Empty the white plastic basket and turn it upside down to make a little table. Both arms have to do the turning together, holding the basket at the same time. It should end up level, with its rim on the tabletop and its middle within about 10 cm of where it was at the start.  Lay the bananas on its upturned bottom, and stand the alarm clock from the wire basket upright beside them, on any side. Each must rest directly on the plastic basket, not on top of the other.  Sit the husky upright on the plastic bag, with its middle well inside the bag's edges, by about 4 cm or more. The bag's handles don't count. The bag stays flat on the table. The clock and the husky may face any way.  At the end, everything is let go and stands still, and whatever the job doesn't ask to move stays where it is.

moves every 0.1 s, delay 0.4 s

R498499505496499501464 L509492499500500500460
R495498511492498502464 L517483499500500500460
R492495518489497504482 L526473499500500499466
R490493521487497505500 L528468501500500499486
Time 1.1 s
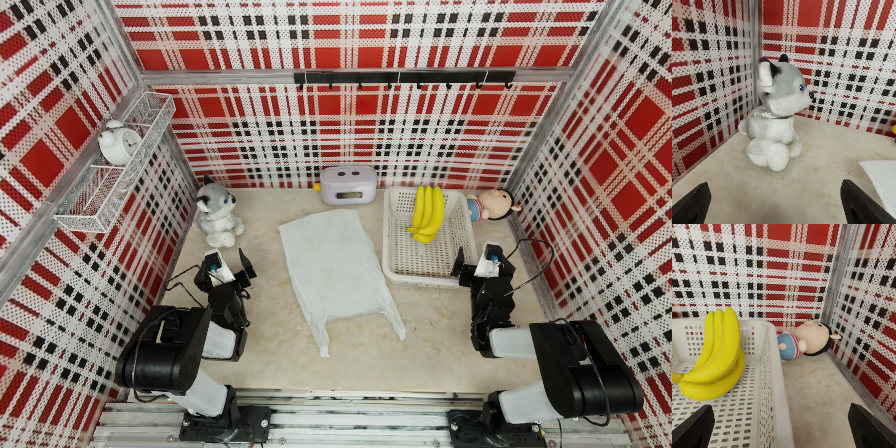C552 R595685373522508597597494478095 L422686368464501593593494536095

R489500519484497506500 L526471502498498499493
R489506518480496506500 L527479505494500496500
R487508518478496507500 L530484507491503493500
R487507515480496507500 L526488507491503492500
R485507517478495507500 L524496510489506489500
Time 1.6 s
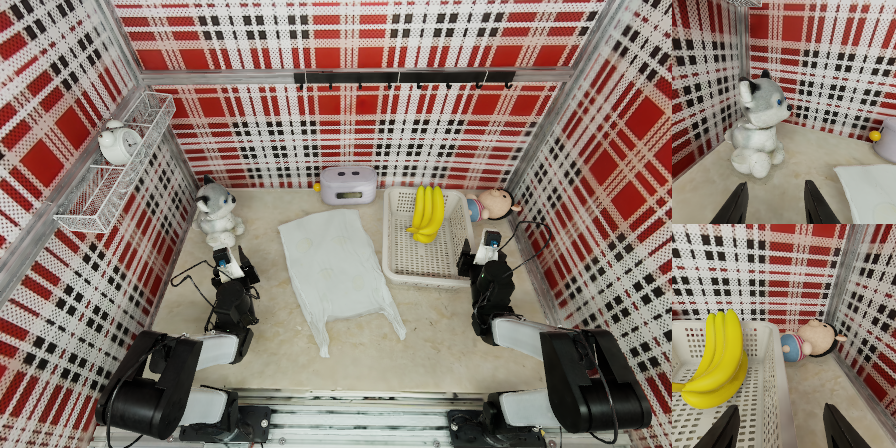C552 R594681380521518596598495480060 L433675367468498595595493532043

R483513520474494508500 L522504513487509487500
R481513524472494509500 L523507515487513485500
R481511523471494509500 L527505516488516482500
R482513520470494509500 L527505517488517481500
R482514518469494509500 L527505518488517480500
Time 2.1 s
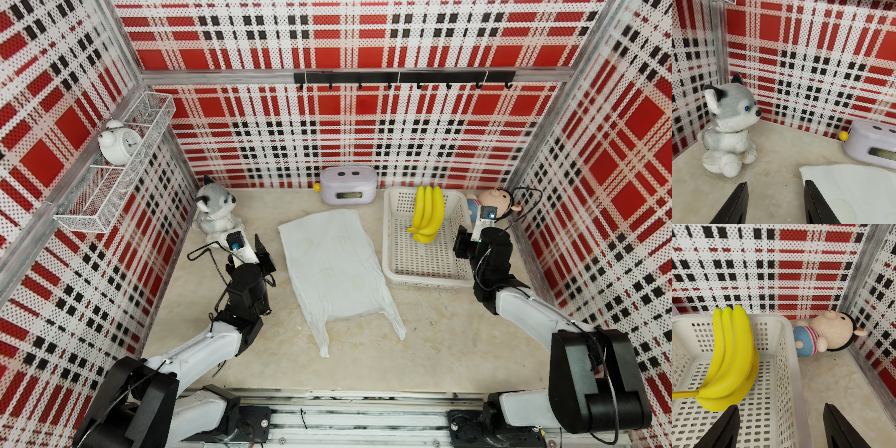C552 R590678390515539591599498485060 L444669371475510596595487527043

R485524517473496508500 L529506519487518480500
R487532517477497507500 L530507518487518480500
R492536510483498505500 L531505517487518480500
R495531507488499503500 L531503517488518480500
R498517502494500502500 L530501517489518480500
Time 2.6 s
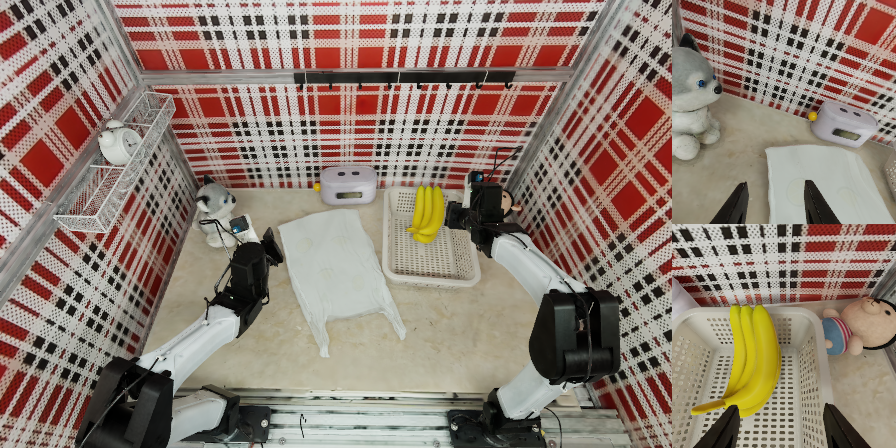C552 R583676405504564577600504492060 L453671377496526596594470512043

R499504503 L530500516489518479500
R499497503 L530499516489519479500
R499496503 L531497516489519479500
R499497503 L531496516490519479500
R499497503 L531496515490519479500
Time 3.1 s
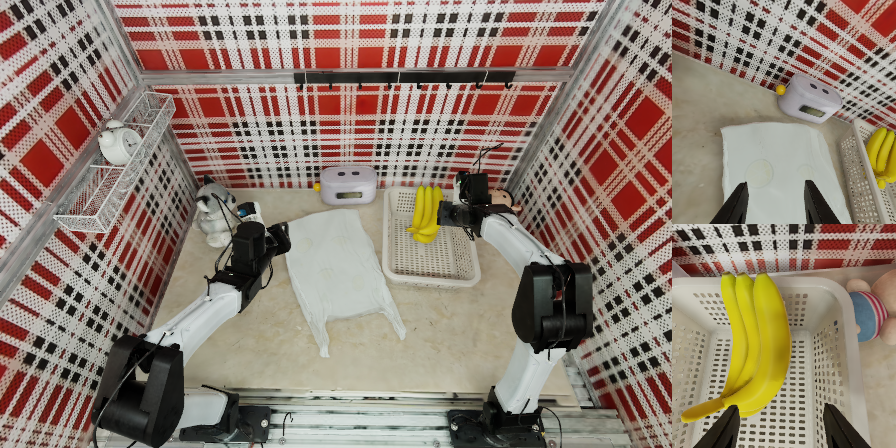C552 R581687407501575566600506493060 L462674384522539589587450501043

R499497503 L531496514490518479500
R499497503 L530494514490518480500
R499497503 L529493514490518480500
R499497503 L528492514490518479500
R499498503 L527493514490518479500
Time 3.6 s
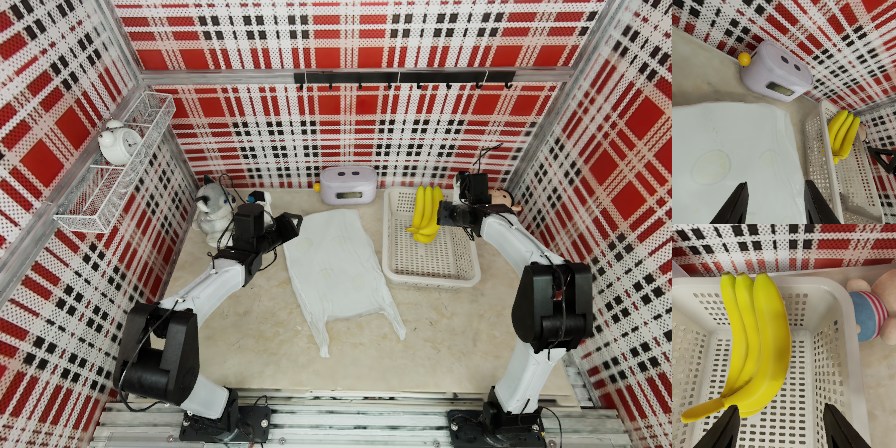C552 R581687407501575566600506493060 L472676391548543576572431493043

L528494513489519479500
R500503500 L527494513489519480500
R500504499 L527493513489519480500
R500503499 L526493512489519480500
R500503499 L525493511489518479500
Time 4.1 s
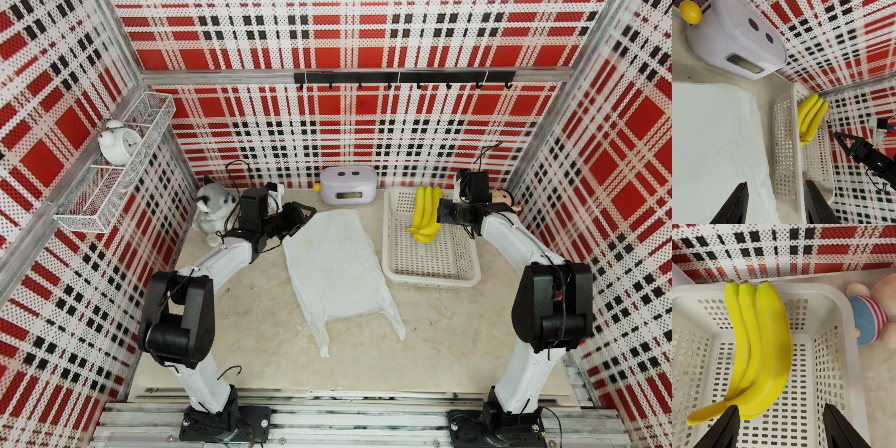C552 R581686408500574568599507492060 L483677397571538559552415492043

R501503499 L524493511489518479500
R500503499 L524492512490519479500
R500503499 L528493512492520481500
R500503499 L531495510493521483500
R500503499 L525495504496516488500
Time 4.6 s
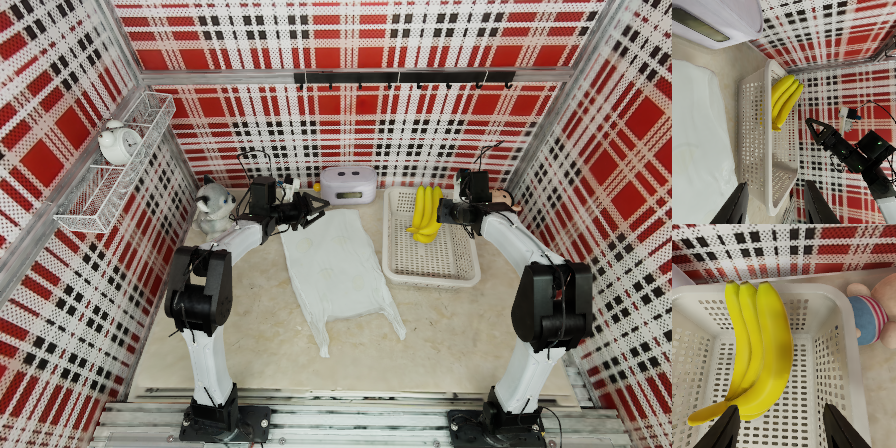C552 R581686408500574567599507492060 L493679404588527538530405498043

R501503499 L524498499498515492500
R500503499 L523498496499513494500
R500503499 L521499500501512495500
R501503499 L518503500500511496500
R500503500 L515506499500509497500
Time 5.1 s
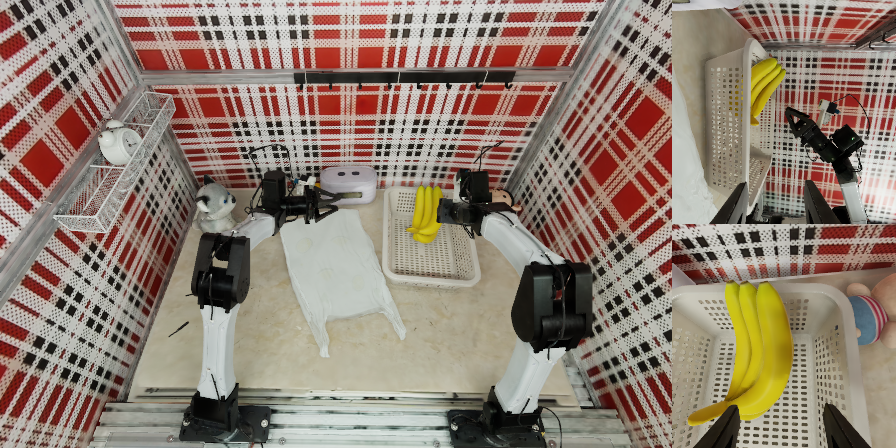C552 R581686408500574567599507492060 L501681409597514520514401505043

R501503500 L510504498500507498500
R500503500 L509503498500506499500
R501502499 L509502499500506499500
L510504499500507499500
L511508498500507499500
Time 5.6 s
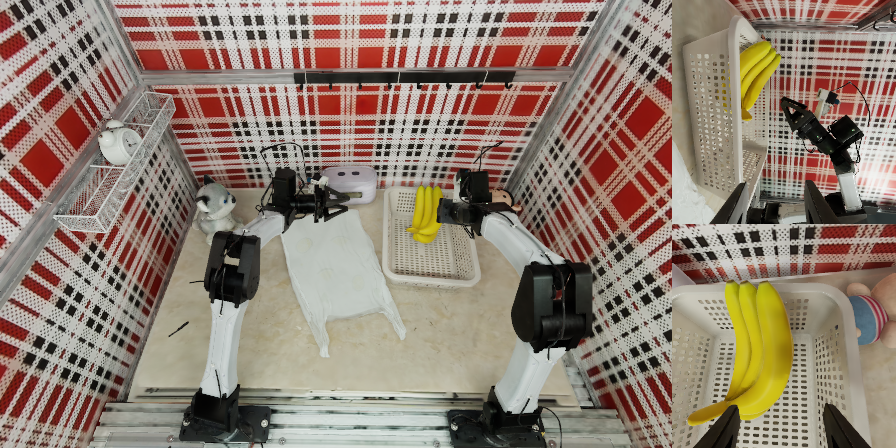C552 R581686408500574567599507492060 L507682410599511511511401503043

L509510498500506499500
L507508497500505499500
L504504497500504499500
L503501498501504499500
L503500498501504499500
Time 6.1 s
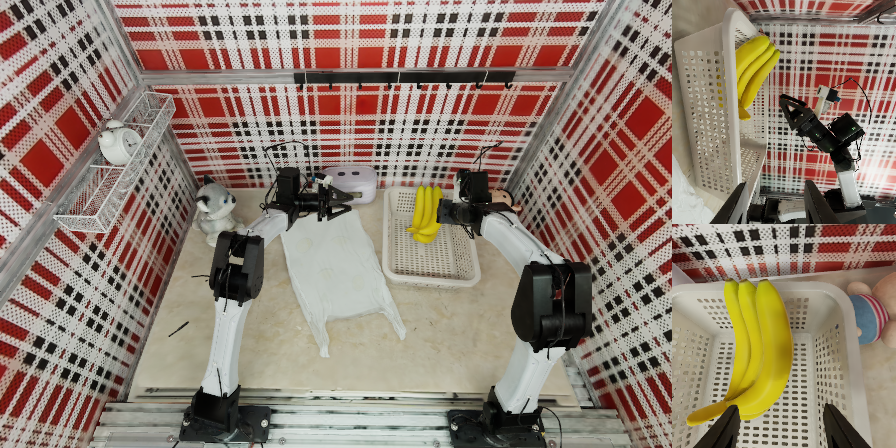C552 R581686408500574567599507492060 L510682411599510508510401503043

L503500498501504499500
L503502498501503499500
L503503498501503499500
L502503498501503499500
L502503498501503499500
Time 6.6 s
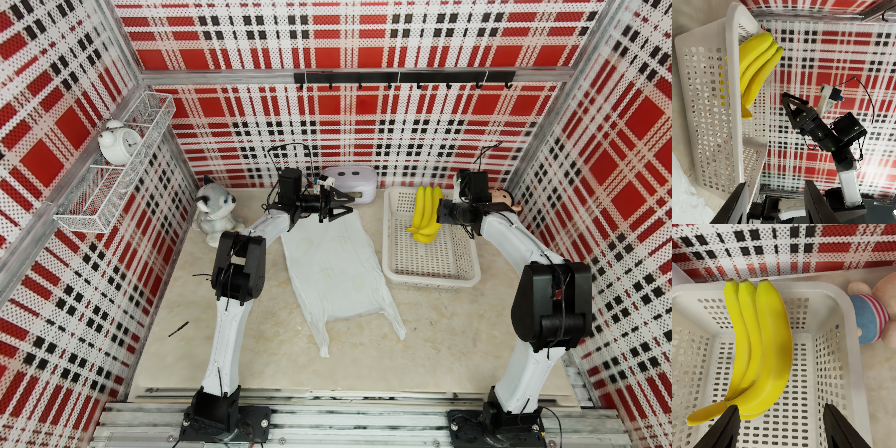C552 R581686408500574567599507492060 L510683410599510507510401504043

L503503498501503499500
L502503498501503499500
L503503498501503499500
L503503498501503499500
L503503498501503499500
L503503498501503499500
L502503498501503499500
L502503498501503499500
L502500499
L501498500
L502497500
L501498500
L501498500
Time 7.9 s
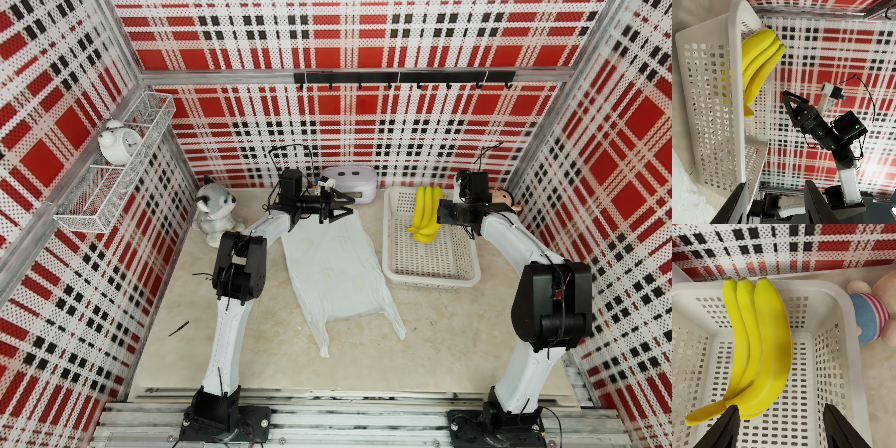C552 R581687408500574567599507492060 L511684410599510505510401505043

L501498500
L501498500
L501498500
R499506507 L501498500
R499512513
R498518519 L508507499501502499500
R498519525 L514515497501504498500
R497513530503500501500 L521522496500505497500
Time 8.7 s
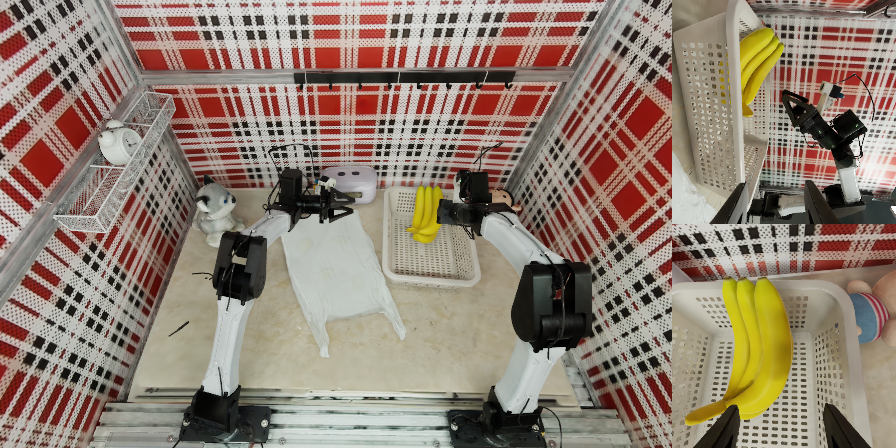C552 R581687408500575567599507492060 L511684410599510504509401504043

R497507533505500501500 L524525495499505496500
R497506533506500501500 L524523496499505496500
R497508532506500500500 L523519498500505495500
R498509529505500500500 L522513499501505495500
R498507527505500500500 L522511499501504495500
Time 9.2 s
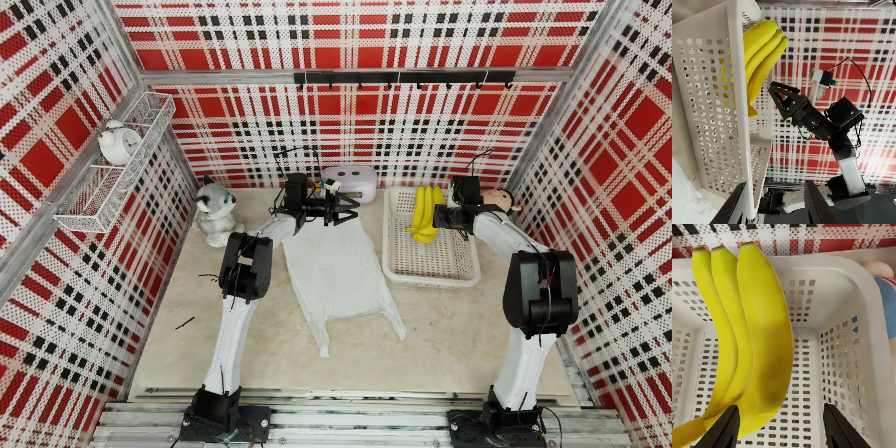C552 R581698413500578563599506492060 L517691409600507499507400503043

R498500521505500500500 L520506499500503497500
R498494516505500500500 L519502499
R498491513505500501460 L518498499
R499491512505500501460 L517496501
R499492511504500500461 L517498502
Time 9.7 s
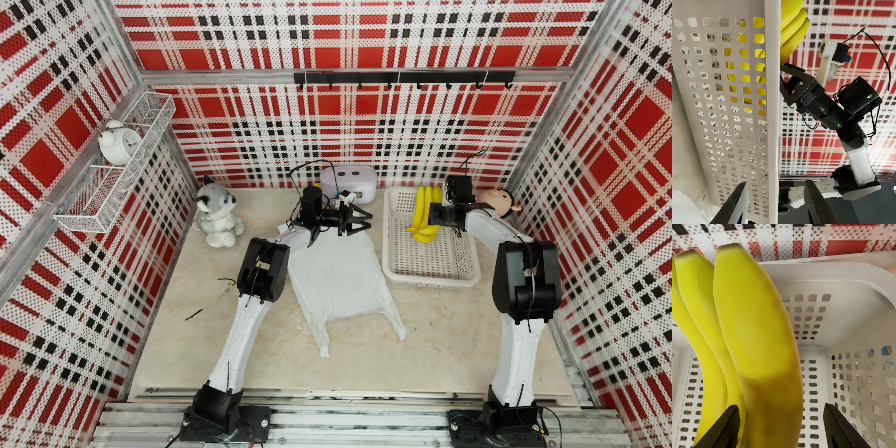C552 R580705420500578563599507492060 L526700407600502492502400502043

R500494510504500500470 L518501504498497499500
R500493510504501500471 L517503505497496500500
R500493510504501500471 L516503505496496500500
R500483510504501500490 L509502506496495501500
R500473510504500500490 L504501507496495501500
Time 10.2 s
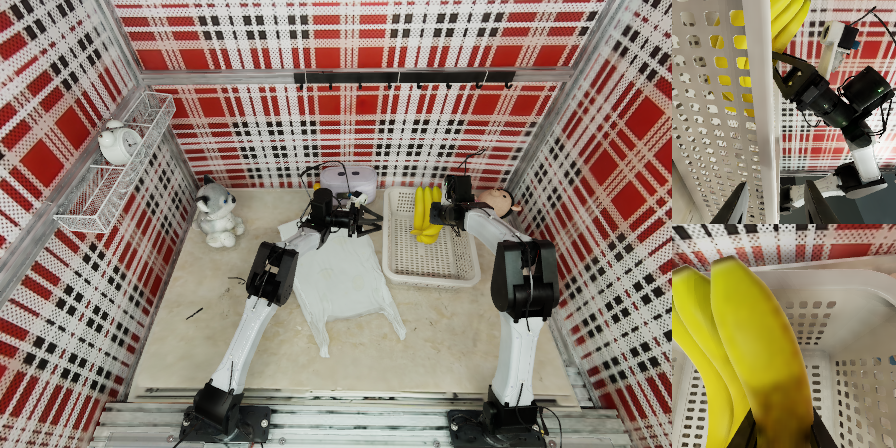C552 R580704421499577564599508493031 L534699405599501487501400499043

R500459509504500500490 L500501508496495501460
R499448508504500500490 L500501507497496501460
R500452506504501500490 L500501507497496501479
R501449501503501500490 L499500507498496500492
R501447496 L499500506498496500492
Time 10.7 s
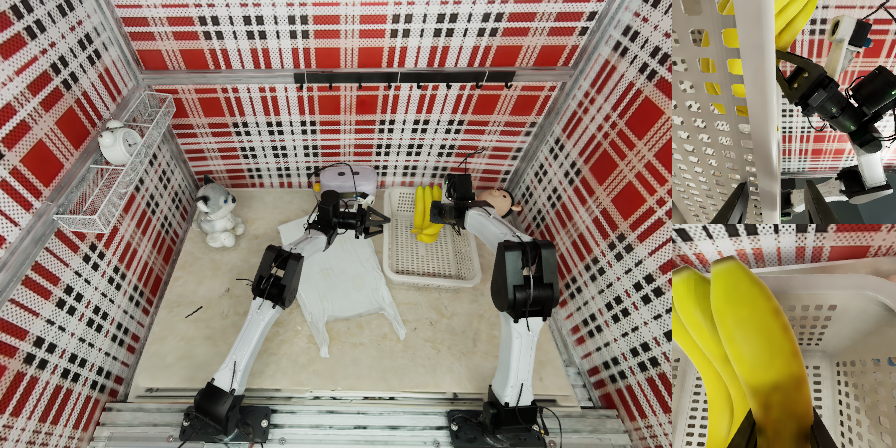C552 R580701421499577564599508493031 L538700405599500488500400499021

R501446496503500500490 L500500506498496500492
R501439494505500500490 L500500506498496500492
R501437491505500500490 L499500507498496500492
R501435489505501500490 L499500506498496501492
R501445493506501500490 L499500506498496501492
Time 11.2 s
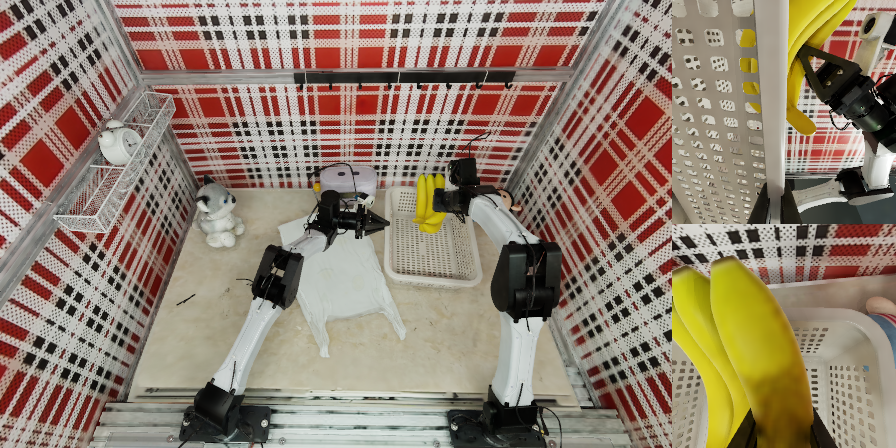C552 R580689422499578563599507493031 L538700405599501488501400500009

R501450492506500500490 L500500506498496501492
R501457492505500500490 L500500507498496501492
R501457493505500500490 L499500506498496500492
R501455495506501500490 L500500507498496500492
R501457495506501500490 L499500506498496500492
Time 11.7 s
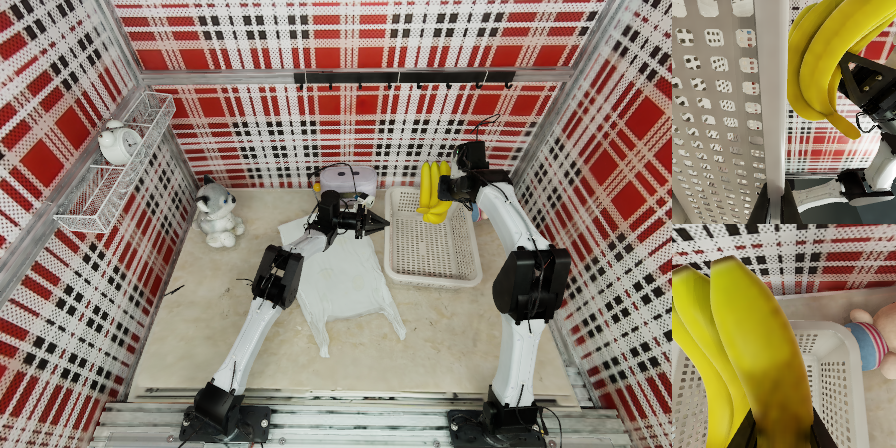C552 R580676420499578563599508493031 L538700405599501488501400500009

R501462496506501500490 L500500506498496500492
R501469496505500500490 L500500506498496501492
R501470497505500500490 L499500506498496501492
R501468498506500500490 L499500506498496500492
R501465499507501500490 L499500506498496500492
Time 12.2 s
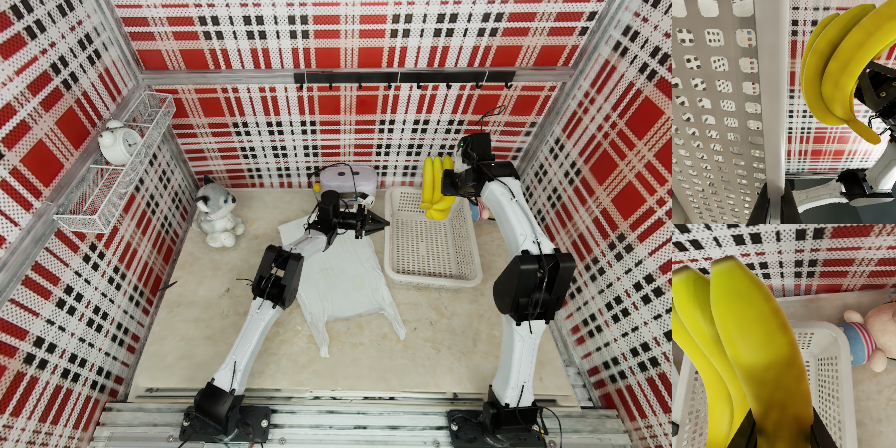C552 R580670418499578563599507493031 L538700405599501488501400500009

R501468499507501500490 L500500506498496500492
R501472499506501500490 L500500506498496501492
R501474500506500500490 L499499506498496500492
R500474500506500500490 L499500506498496500492
R500474501507500500490 L499500506498496501492
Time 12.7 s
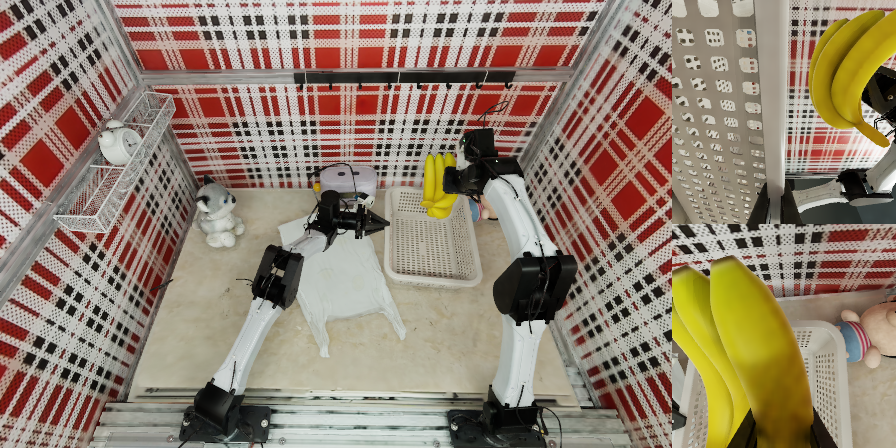C552 R580667417499578562599507492031 L538700405599501488501400500009

R501476502507501500490 L499500507498496501492
R501476502507501500490 L499500506498496500492
R500476502507501500490 L500499506498496500492
R500476502507500500490 L499500506498496500492
R501476502507500500490 L499500506498496501492
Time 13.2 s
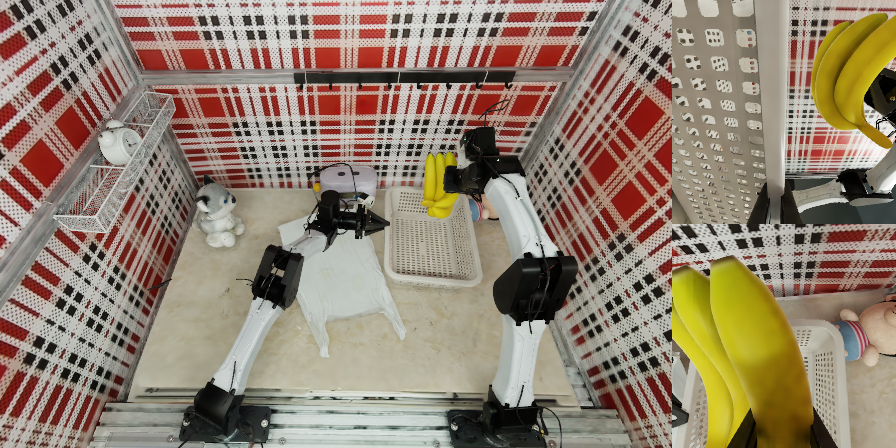C552 R580666416499579562599507492031 L538700405599501488501400500009

R500476502507500500490 L499500506498496501492
R500476502507501500490 L500499506498496500492
R500476502507501500490 L500500506498496500492
R500476502507500500490 L499500506498496500492
R500476502507500500490 L499499506498496500492
R500476502507500500490 L499499506498496500492
R500476502507501500490 L500500506498496501492
R500476502507501500490 L499500506498496501492
R501477502506501500490 L499499506498496500492
R501477502506500500490 L499500506498496500492
R500477502506500500490 L499500506498496500492
R500481501505500500490 L500499506498496500492
R501483501505501500490 L499499506498496500492
R501483501505501500490 L499499506498496500492
R500483500505500500490 L499499506498496500492
R501483501505500500490 L499500506498496501492
R506483489505500500490 L500500506498496500492
R511483478505501500490 L500499506498497500492
R517481467505501500490 L500499506498497500492
R520474467508500500490 L499499505498497500492
R519473469509499500490 L499499505498497501492
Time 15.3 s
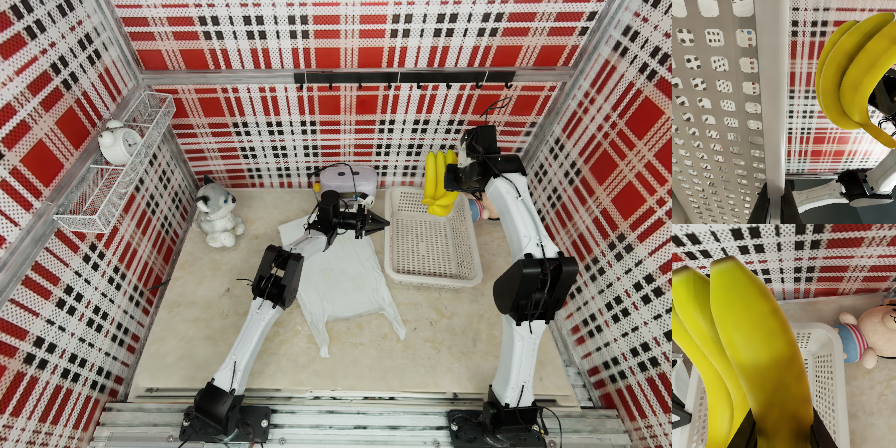C552 R580665416499578563599508492031 L538700405599501488501400500009

R518477469509498500490 L499499505498497501492
R516482469508498500490 L499499505498497501492
R516485468507498500490 L499499505498497501492
R516486468505498499490 L499499505498497501492
R516487468504498498490 L499499505498497501492
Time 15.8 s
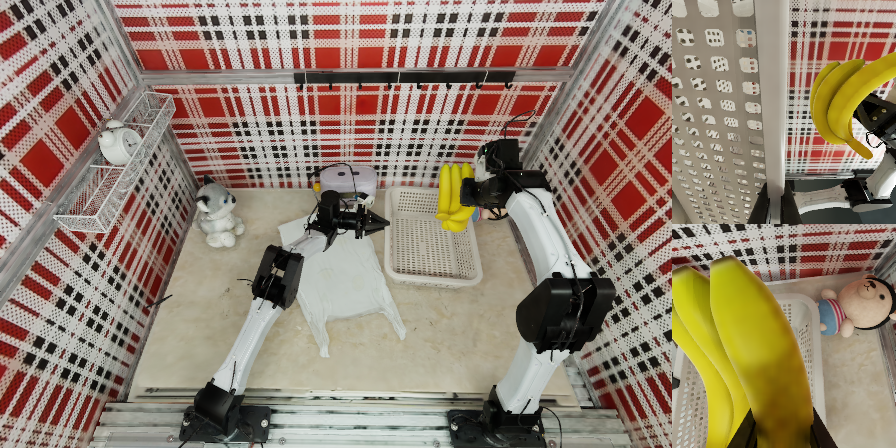C552 R589663399501579562599507489031 L538700405599501488501400500009

R516490467503499497490 L499499505498497501492
R515497464500500496490 L499499505498497501492
R515502462498501495490 L500499505498497501492
R516506461495502494490 L500499504498497500492
R518511460492504491490 L500499504498497500492
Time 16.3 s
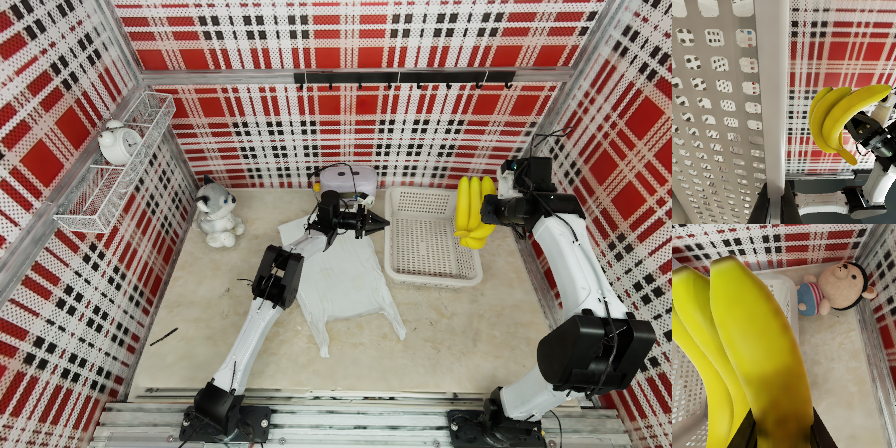C552 R597661383502578563599506488031 L538700405599501488501400500009

R519514460490506489490 L500499504498497500492
R518516463489506489490 L500499502
R519517463488507488490
R521518461487508487490
R519516465488508488490
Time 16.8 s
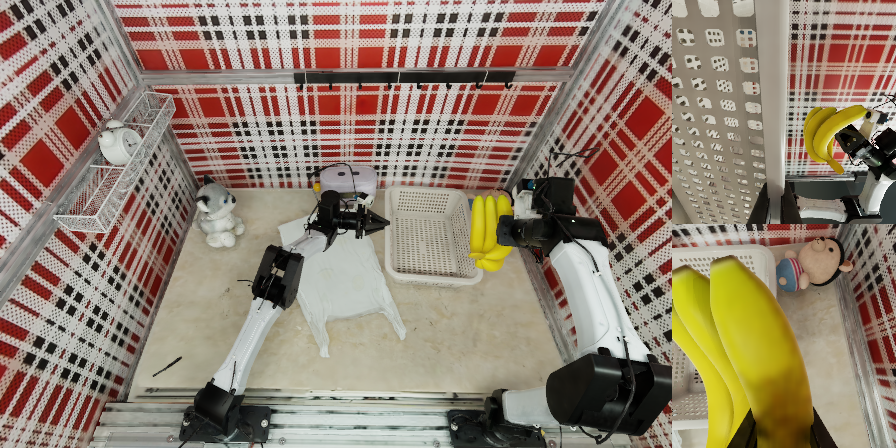C552 R603664368510581558599499484031 L538700406600501490501400500009

R520516463487509487490 L497490499
R521517462487509487490 L495481499
R519516464488508488490 L495476499
R519516462487509487490 L494465498
R521515461487510486490 L491454497
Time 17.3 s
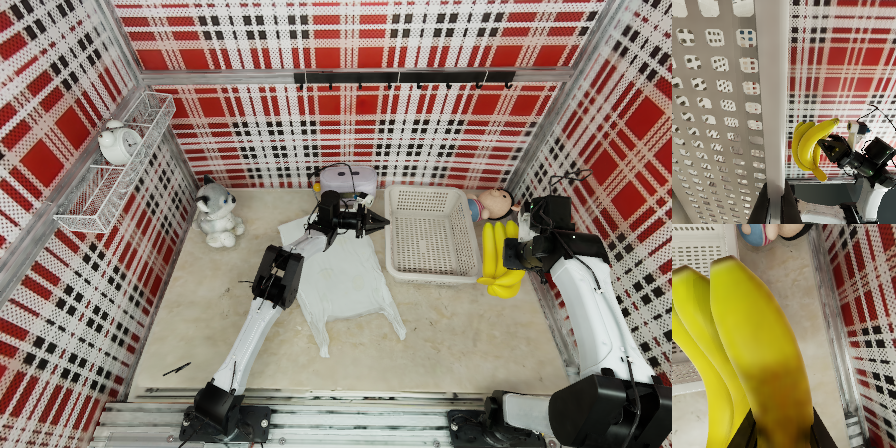C552 R608671355524587543596484478031 L538700406600500491501400500009

R520514464488510487490 L490450497
R520515461487510487490 L486443496
R521515460487510486490 L483438493505501498492
R520513462488510487490 L483438492507501498492
R519517464489509488490 L478436486509500498492
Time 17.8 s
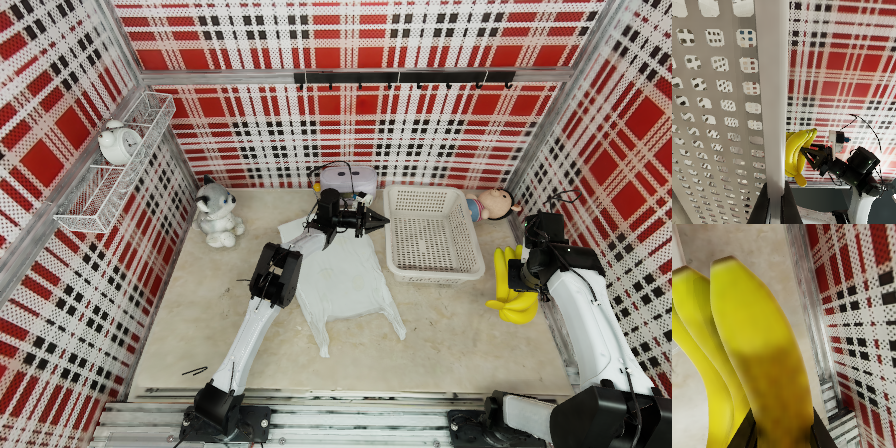C552 R614678341539588526591468474031 L538696405600503493503400507009

R518520468490509488490 L474436481511499497492
R516520471491508489490 L473442479511498498492
R513521482494506491490 L470446477513497497492
R511522492498504492490 L468450474514496498492
R509525497500503493490 L466454470514496498492
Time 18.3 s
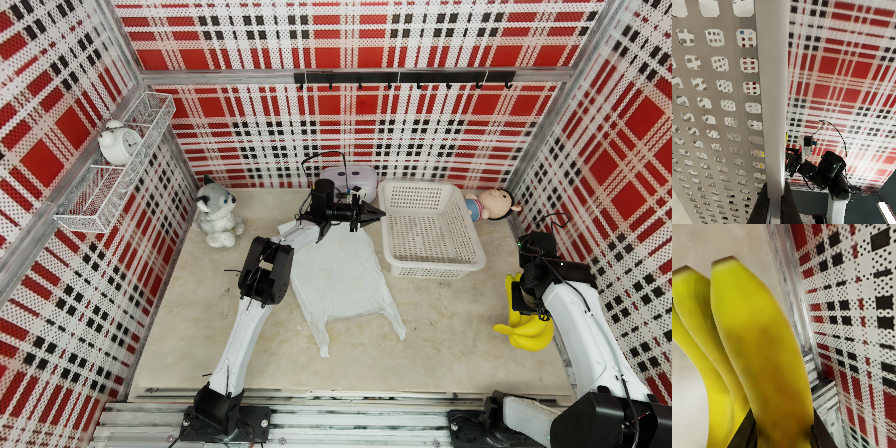C552 R619686328550586510584454472031 L532686402600505496506401514009

R508522499501503494490 L467454469515496498492
R507517501501502495490 L467454469516496498492
R507514503501502495490 L468455469516496498492
R506513502501502496490 L470458467516498498492
R506513500500502496490 L472461464516499498492
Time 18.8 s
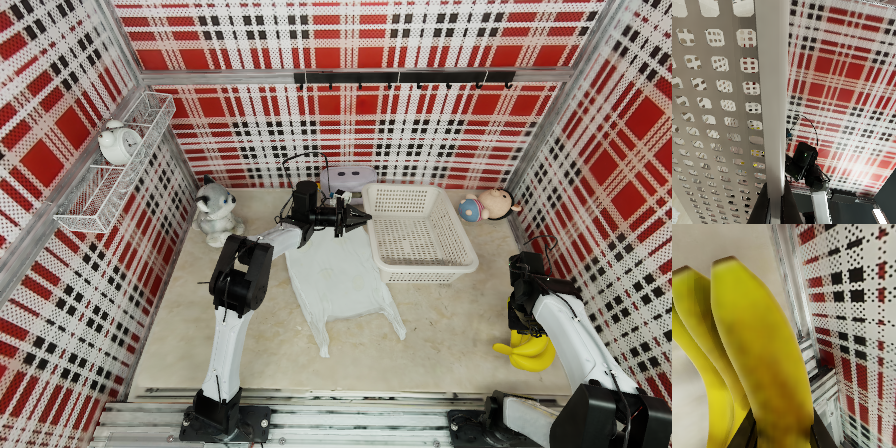C552 R621698323554584502581449472031 L520678392600509504509402517009

R506512499499502496490 L474464462515500498492
R505512499499502496490 L476468460514502498492
R505511498499502496490 L478469459513503498492
R505510497499502496490 L479472457512504498492
R505506498499502496490 L482475454511506498492
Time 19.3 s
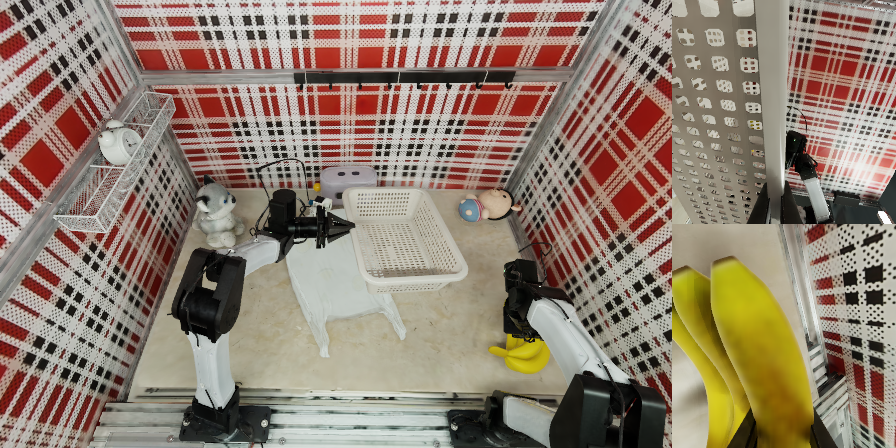C552 R621703324554584504581449471031 L508672379599512511510402515009

R505503498499501496490 L484477451511508497492
R504502497498501497490 L487479450511510497492
R504503496498501497530 L487481448510512497492
R503503496498501498529 L488481447509512497492
R503503496497501498525 L489482452509512497492
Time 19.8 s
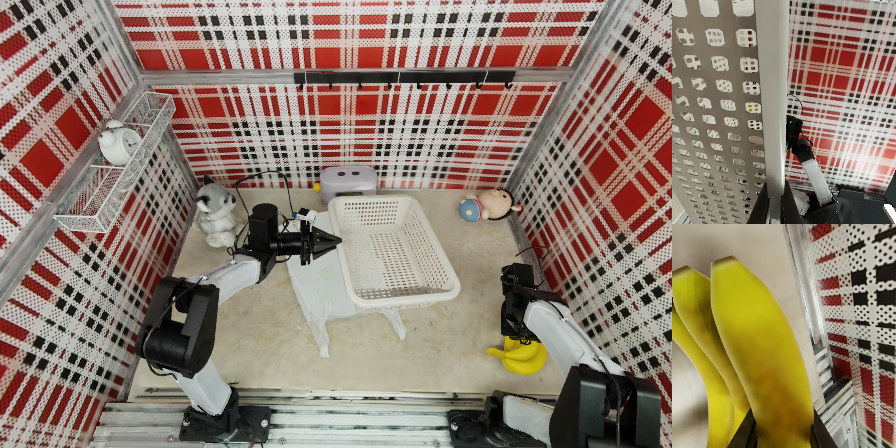C552 R622706324555583504580448470031 L500668364598513514511401512009

R503502495497501498500 L491483459509511497492
R503502495497501498500 L493485466508511496492
R503502495497501498500 L495488475507509496492
R502502495497501498500 L497488482507508496492
R497492494497501498500 L498486487507508496492
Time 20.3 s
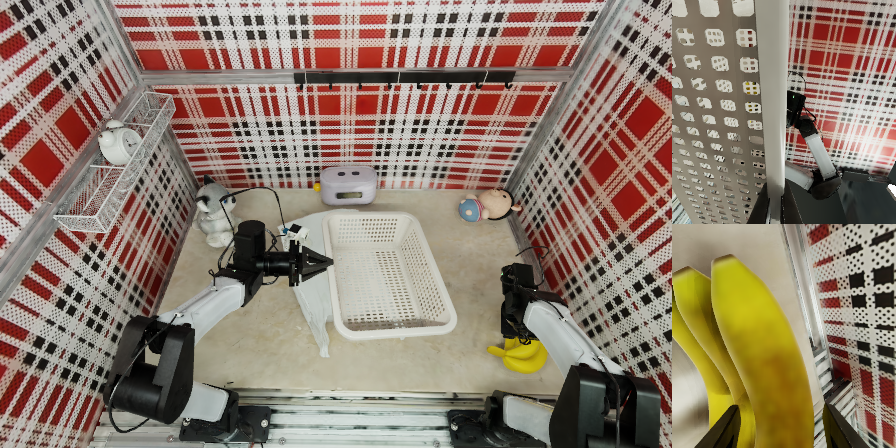C552 R622707325556583505580448469059 L496666348599513508513401509009

R493483494497501498500 L498484489508507496492
R488470493497501498500 L498483489508507495492
R485461494498501497500 L499482490509507495492
R483458493497501498500 L499482490509507495492
R483460490496502499500 L499482490509507495492
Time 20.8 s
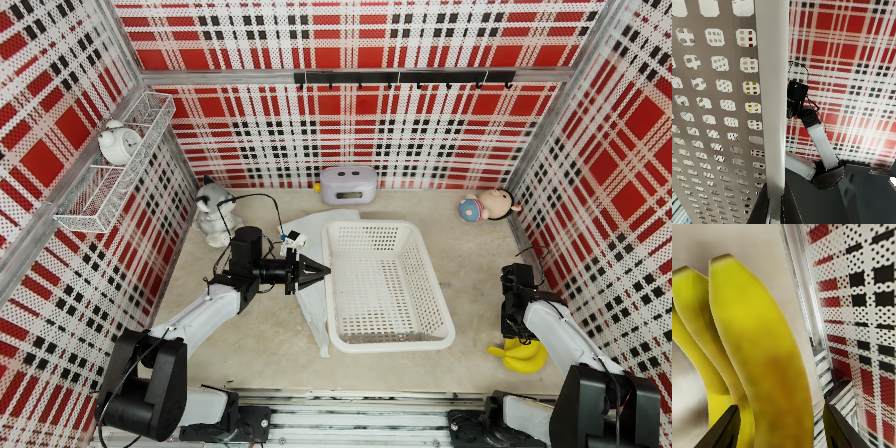C552 R621706324555583504580448470059 L495668344599514506514401510009

R481462492496501503500 L499482490509507495492
R479463496496499507500 L499482490509507495492
R479470497496498509500 L499482490509507495492
R477473500496497511500 L499483491508507495492
R474475502495495513500 L499487493507506496492
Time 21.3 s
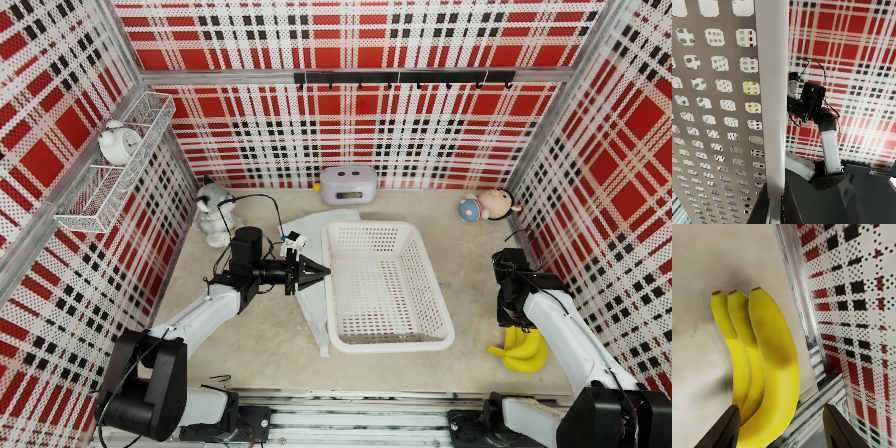C552 R614690328554583509581451469059 L495668344599514506514401510009

R473475504496495514500 L500492495504504498492
R472473507497494515500 L500495497502503499492
R471473507497493515500 L500495498
R471475506497493515500 L500495498
R469476505497492515500 L500495498
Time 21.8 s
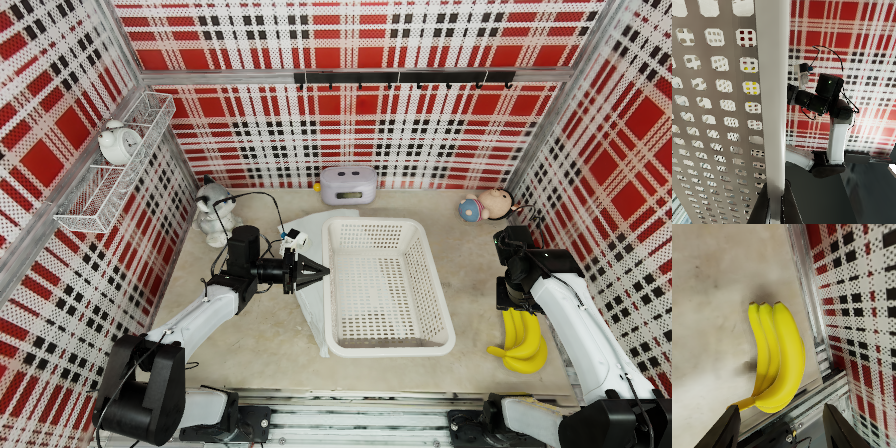C552 R606677333542590515589464471059 L494664342599511503510401504009

R467476505496491516500 L500495499
R469479504496491514500 L500495499
R465482502497491516500 L500495499
R460484499497490517500 L500495499
R465488498497492514500 L500495499
